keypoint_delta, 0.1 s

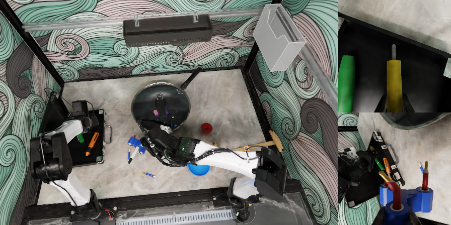R -121 769 323, -65 63 43, 52 77 -37, 24. L -443 920 501, -26 84 48, 87 -2 50, 16. Camera 968, -2 86 52, 100 3 0

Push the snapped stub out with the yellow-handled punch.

R500500500512518491488482509 L497518497484504486512503501
